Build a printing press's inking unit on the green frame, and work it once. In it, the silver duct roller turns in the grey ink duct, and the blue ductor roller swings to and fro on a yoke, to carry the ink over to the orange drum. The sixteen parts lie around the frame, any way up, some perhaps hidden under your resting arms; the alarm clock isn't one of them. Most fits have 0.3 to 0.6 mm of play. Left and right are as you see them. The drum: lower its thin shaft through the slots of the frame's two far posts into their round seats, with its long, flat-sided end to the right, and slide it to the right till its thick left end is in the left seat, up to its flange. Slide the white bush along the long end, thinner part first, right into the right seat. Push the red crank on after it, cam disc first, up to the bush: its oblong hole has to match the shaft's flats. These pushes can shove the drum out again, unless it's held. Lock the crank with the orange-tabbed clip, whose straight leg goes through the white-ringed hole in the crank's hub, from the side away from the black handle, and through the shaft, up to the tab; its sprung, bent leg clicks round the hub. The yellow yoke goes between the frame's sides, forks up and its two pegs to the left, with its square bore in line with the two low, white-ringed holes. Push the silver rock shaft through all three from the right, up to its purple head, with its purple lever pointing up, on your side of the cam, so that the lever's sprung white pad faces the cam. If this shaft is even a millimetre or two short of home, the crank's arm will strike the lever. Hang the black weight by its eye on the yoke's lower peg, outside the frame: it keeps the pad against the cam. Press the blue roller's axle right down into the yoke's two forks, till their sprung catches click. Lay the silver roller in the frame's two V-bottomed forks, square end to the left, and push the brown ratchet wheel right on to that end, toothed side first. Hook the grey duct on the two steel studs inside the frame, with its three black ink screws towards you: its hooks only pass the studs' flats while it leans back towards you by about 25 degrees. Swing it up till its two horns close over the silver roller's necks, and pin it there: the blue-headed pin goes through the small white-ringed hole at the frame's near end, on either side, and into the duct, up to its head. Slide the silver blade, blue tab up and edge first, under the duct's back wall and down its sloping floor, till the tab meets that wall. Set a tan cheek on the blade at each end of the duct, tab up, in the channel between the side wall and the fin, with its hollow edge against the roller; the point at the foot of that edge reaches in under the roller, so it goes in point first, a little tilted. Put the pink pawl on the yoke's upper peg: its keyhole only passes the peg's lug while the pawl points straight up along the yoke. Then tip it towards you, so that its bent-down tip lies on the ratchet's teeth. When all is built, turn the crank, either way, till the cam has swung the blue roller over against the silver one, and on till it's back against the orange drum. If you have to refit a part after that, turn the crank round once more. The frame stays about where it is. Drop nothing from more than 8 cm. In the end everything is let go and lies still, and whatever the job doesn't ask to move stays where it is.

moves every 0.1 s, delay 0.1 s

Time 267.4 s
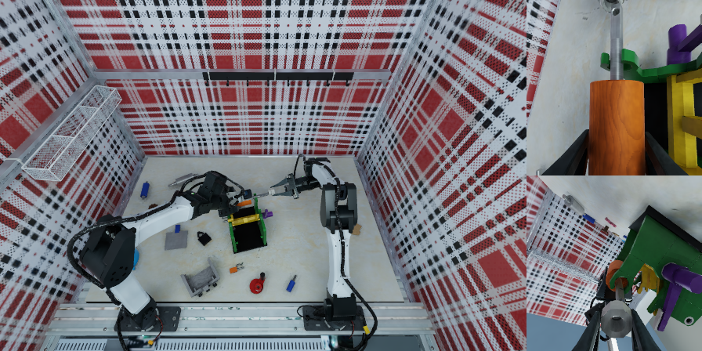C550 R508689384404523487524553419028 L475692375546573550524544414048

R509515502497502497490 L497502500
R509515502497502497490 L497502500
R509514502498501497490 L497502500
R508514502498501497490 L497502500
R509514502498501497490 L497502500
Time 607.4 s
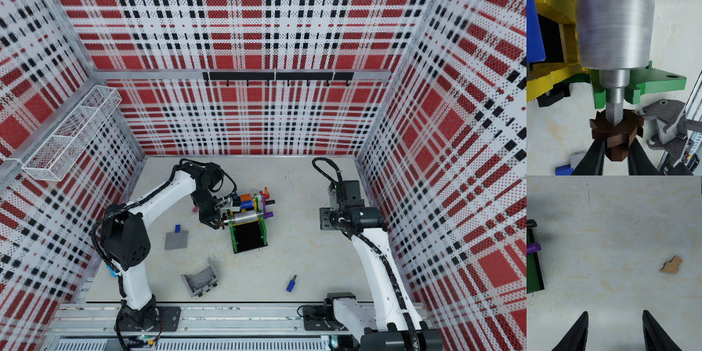C550 R555673344500588548600500500050 L457692348522596480522475406020

L492497500
L492499498
L492499497
L492499497
L492498498
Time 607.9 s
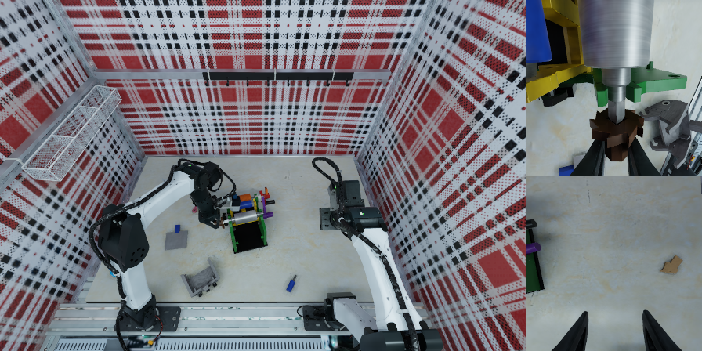C550 R555673344500588548600500500050 L457692348523596481522476405020

L492498498
L492498498
L492498498
L492498498
L492498498
L492498498
L493498497
L495498497
L497499496
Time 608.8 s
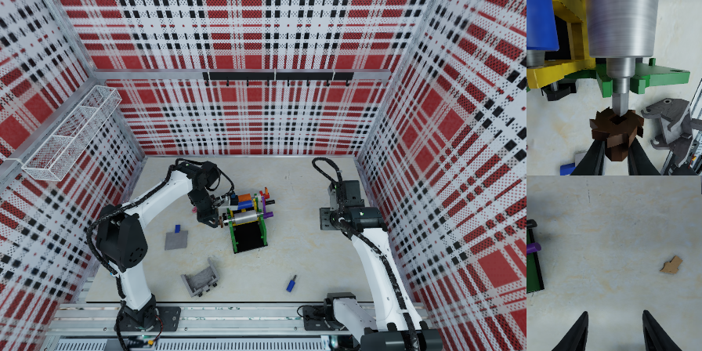C550 R555673344500588548600500500050 L456691349523596482522477405020

L498500496
L498500497
L498500497
L498500497
L498500497
L498500497
L498500497
L498500497
L498500497
L498500498
hold
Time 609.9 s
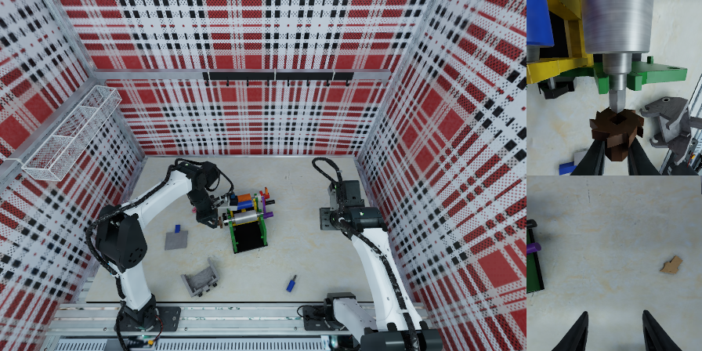C550 R555673344500588548600500500050 L455691348523596481522476405020

L500500499
L502500500
L503500500
L504500500
L504500501
L503500501
L503500501
L503500501
L503500501
L503500501
L503500501
L502500501
L502500502
L502500502
L502500502
L502500501
L502501501
L502501501
L502501501
L502501501
L501501501
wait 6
L501502500
L501502500
L501502500
L501502501
L501502501
L501502501
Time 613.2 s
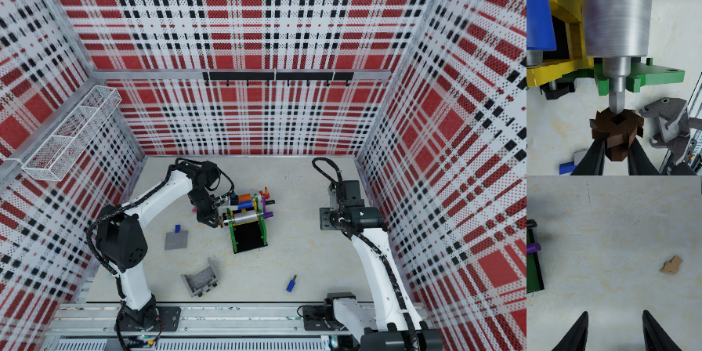C550 R555673344500588548600500500050 L456691348523596482522476405020

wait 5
L501501499499500500490
L501501499498500500490
hold
L501500499498499499490
L502500499498499499490
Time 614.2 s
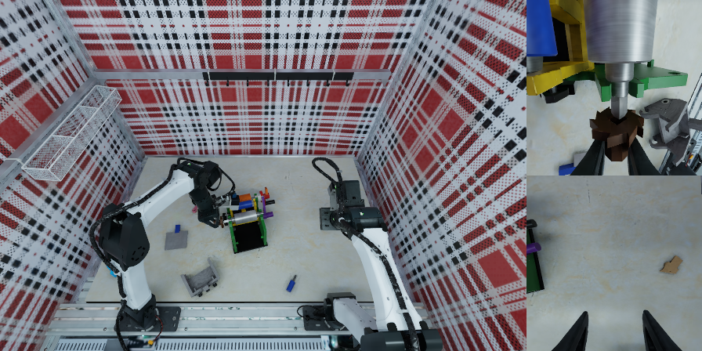C550 R555673344500588548600500500050 L456691349523595480522475406020

L502499499
L502500499
L502500499
L503500499
L503500500
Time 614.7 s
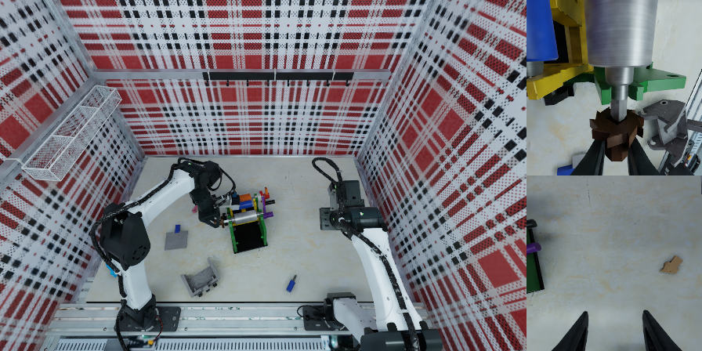C550 R555673344500588548600500500050 L457691349523595480523474406020

L503499500
L503500500
L503500500
L503500500
L503500500
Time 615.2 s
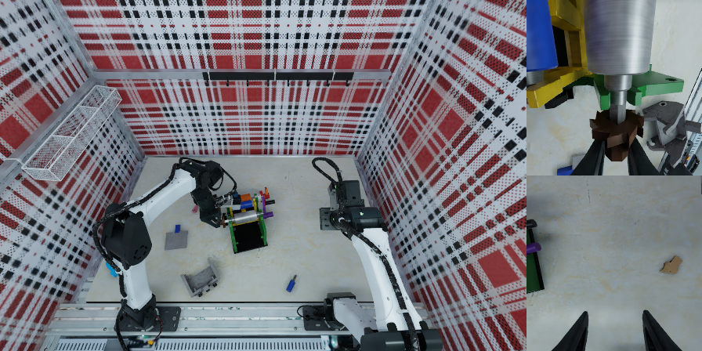C550 R555673344500588548600500500050 L458691349523595479523474406020

L502500500
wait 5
L503500501
L504501501
L505500501
L506500502
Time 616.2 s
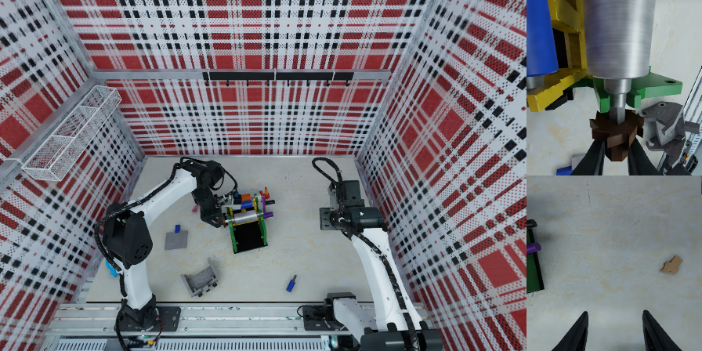C550 R555673344500588548600500500050 L459691349523595479523474406020

L506500501
L505500501
L504500501
L504500501
L504500501
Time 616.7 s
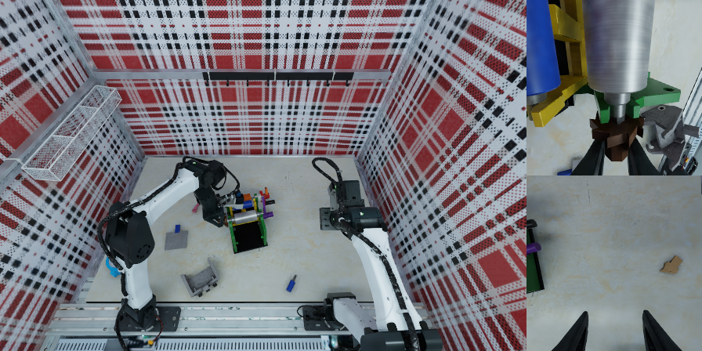C550 R555673344500588548600500500050 L461691349523595479523474406020

L503500501
L503500501500501499490
L503500501
L503500502
L504500502
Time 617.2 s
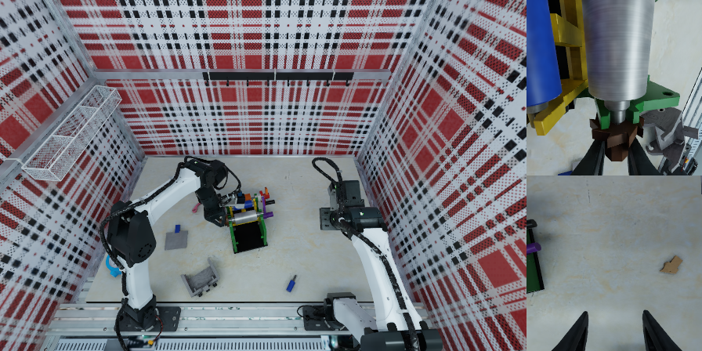C550 R555673344500588548600500500050 L461691349523595479523473406020

L505499502501500498490
L506500503
L507500503502501497490
L508499503502501497490
L508499503502501497490
L507499503502501497490
L508499503502501497490
L508499503502501497490
L507499503502501497490
L507499503502501497490
L508499504502501497490
L508499503502501497490
L507499503502501497490
L507500503502501497490
L508500503502501497490
L508499503502501497490
L507500503502501497490
L508500503502501497490
L508499504502501497490
L508499504502501497490
L508499503502501497490
L508499503502501497490
L508500504502501497490
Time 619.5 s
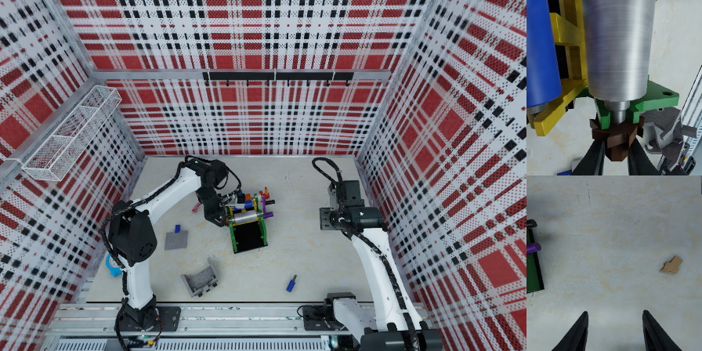C550 R555673344500588548600500500050 L461691349523595478523473407020

L508500504502501497490
L507500504502501497490
L508499503502501497490
L508499503502501497490
L508499503502501497490
L508500504502501497490
L505500502502500498490
L502500501501500499490
L500500499500500500490
L500500500500500500524
L500500500500500500524
L500500500500500500520
hold
L498501501
L497501501
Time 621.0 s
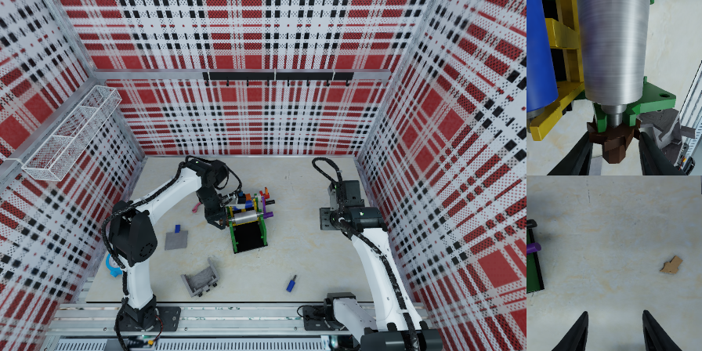C550 R555673344500588548600500500050 L462691349524595478522472407042

L497501501
L497501501
L497501501
L497501501
L497501501
L497501501
L497501501
L498501501
L498501500
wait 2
L498501500
L498501501
hold
L496491502
L494481504
L492477505
L490478503
L488479492501500502500
L488477483503500503500
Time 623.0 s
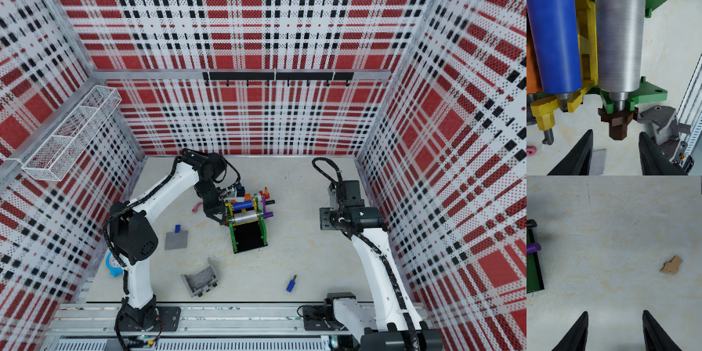C550 R555673344500588548600500500050 L462684352525595480523474406042

L487467467510498503500
L484454454516496502500
L486456448521495501500
L489466454523493500500
L490483467519492501500
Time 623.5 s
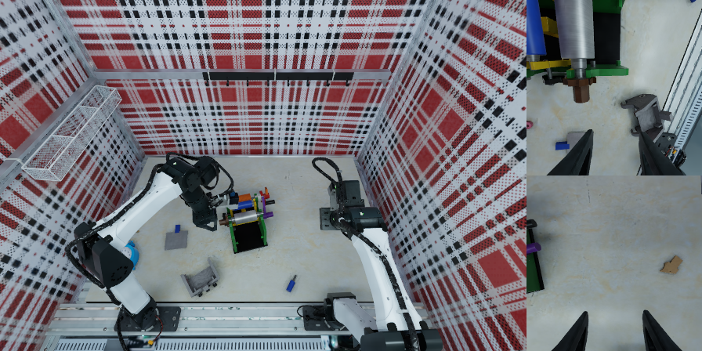C550 R555673344500588548600500500050 L457670334525597496525490404042

L491496474517491502500
L492500478518490501500
L491502473520490501500
L491499470523489499500
L492497477522489498500
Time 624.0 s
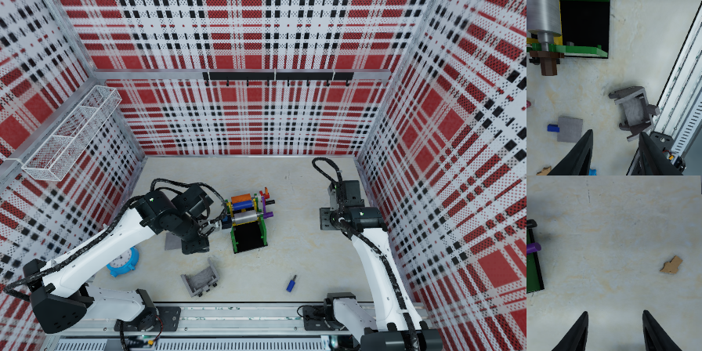C550 R555673344500588548600500500050 L455671317522596515528508404042

L491501479521487498500
L491505480522486498500
L491508479521486498500
L490510480521485497500
L490512483522483495500
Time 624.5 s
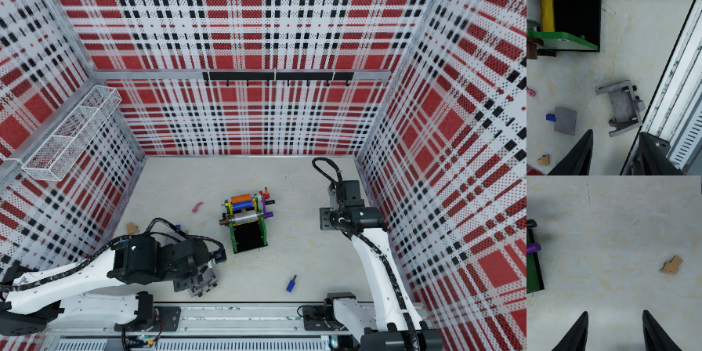C550 R555673344500588548600500500050 L453675302522591534530527409042

L488516483522483496500
L488520485521483495500
L489522489520483494500
L490524491519484494500
L493515498515487493500
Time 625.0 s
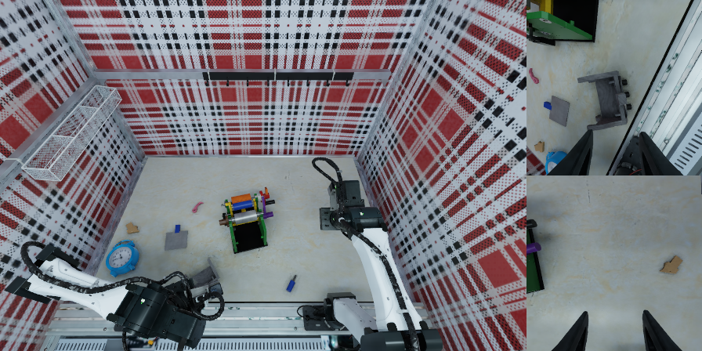C550 R555673344500588548600500500050 L450686289517583553535545418042

L496513504513488493500
L498513508512491493500
L499516507512494495500
L501515505510496495500
L503508505508497494500
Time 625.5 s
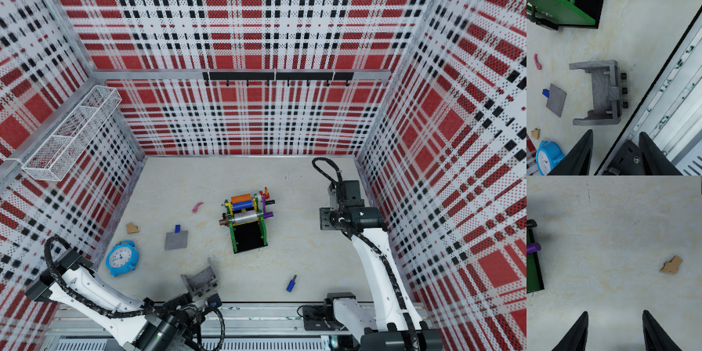C550 R555673344500588548600500500050 L448695287512577562543552426042

L503504509507499494500
L503502512506500495500
L503502514506501496500
L504501515506501496500
L504501515506501497500
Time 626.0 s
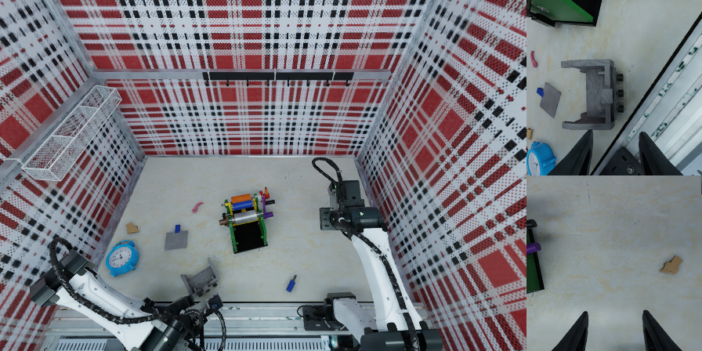C550 R555673344500588548600500500050 L449698288513576563547551428042

L503500515506502497500
L503499514506502497500
L502497512506503497500
L502495510506502498500
L501494509506502498500
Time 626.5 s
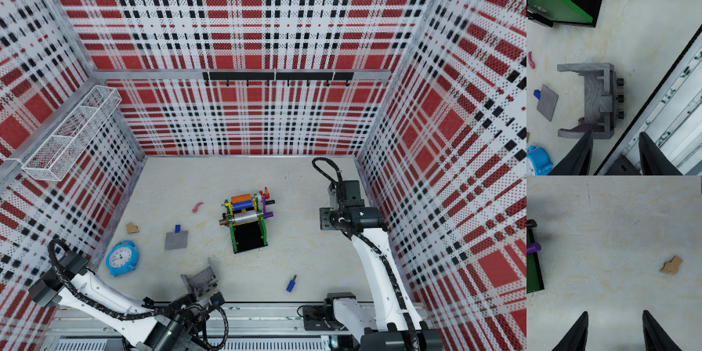C550 R555673344500588548600500500050 L450700290514576563547551428042

L500494509506502498500
L499494509506502498500
L499494510506501498500
L499494510506501498500
L499493510506501498500
L499493510506501498500
L499493510506501498500
L499493510506501498500
L499493510506501498500
L499495508505501499500
L499497506504501500500
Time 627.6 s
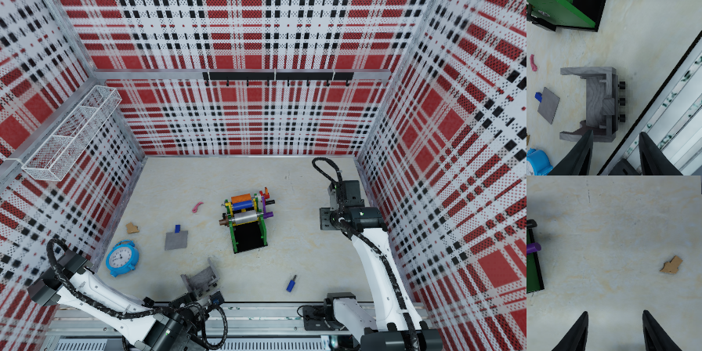C550 R555673344500588548600500500050 L450699291516574565548552429042

L499498504503501501500
L498499502
L498499502
L498500502
L498500501
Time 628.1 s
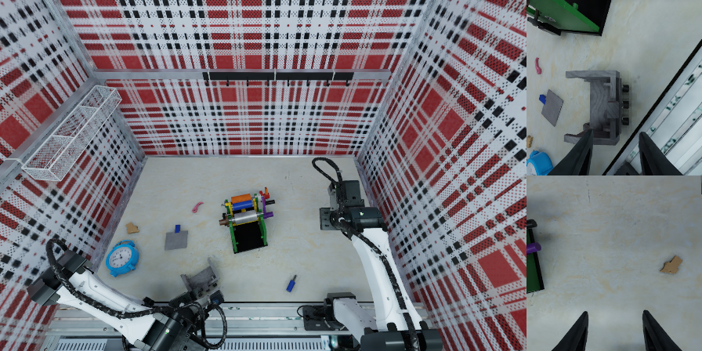C550 R555673344500588548600500500050 L450699292516573566547553430042

L498500501
L498500501
L498500501
L498500501
L498500501
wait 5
L501507507
L502513512
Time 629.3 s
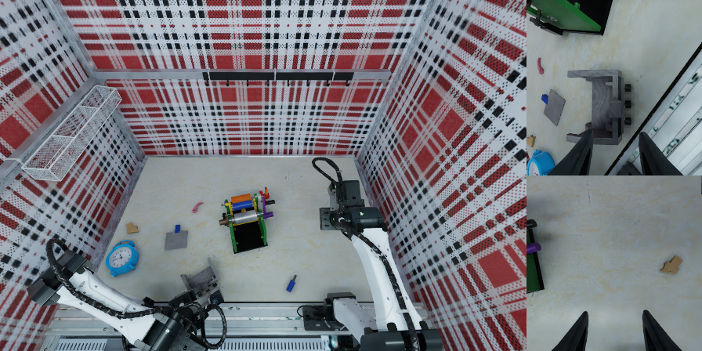C550 R555673344500588548600500500050 L449699292515573567546555430042

L504512511
L509510509499501497500
L512509507499501496500
L511509507499501496500
L510508506499501496500
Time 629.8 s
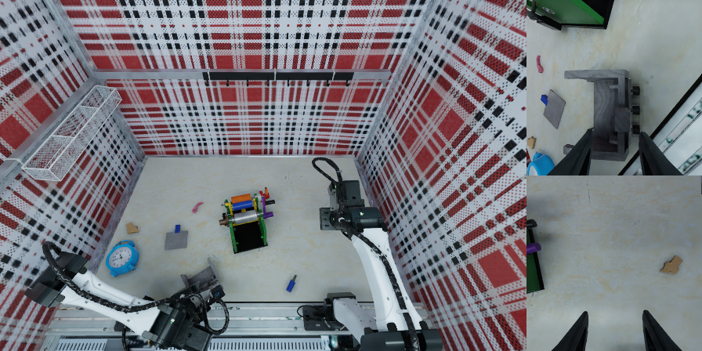C550 R555673344500588548600500500050 L448704298512572568546556432042

L511506504499502496500
L510506504499501496500
L511505505499501496500
L510506505499501496500
L510504503499501496500
